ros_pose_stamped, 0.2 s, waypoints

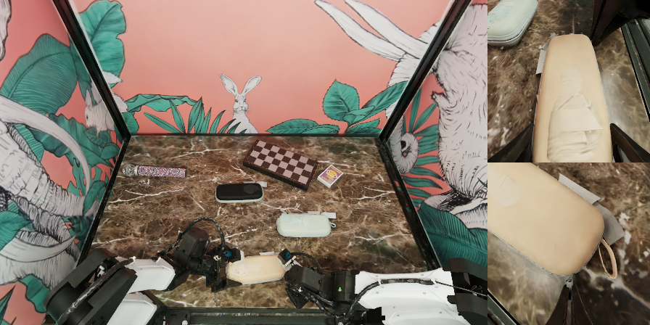R 111 -86 20, 40 35 -85, 63 -78 -3, 4. L 142 76 28, 8 -82 -57, -100 -10 0, 78. Camera -133 55 895, 63 0 -78, 1 -100 0
right_pose: {position: {x: 0.1110, y: -0.0864, z: 0.0204}, orientation: {x: -0.908, y: -0.317, z: -0.254, w: 0.103}}
right_gripper: {position: 0.0036}
left_pose: {position: {x: 0.1423, y: 0.0764, z: 0.0280}, orientation: {x: 0.657, y: -0.593, z: 0.344, w: 0.313}}
left_gripper: {position: 0.0777}

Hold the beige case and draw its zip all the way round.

right_pose: {position: {x: 0.1229, y: -0.0943, z: 0.0213}, orientation: {x: -0.828, y: -0.484, z: -0.245, w: 0.146}}
right_gripper: {position: 0.0000}
left_pose: {position: {x: 0.1423, y: 0.0773, z: 0.0266}, orientation: {x: 0.656, y: -0.595, z: 0.345, w: 0.311}}
left_gripper: {position: 0.0646}
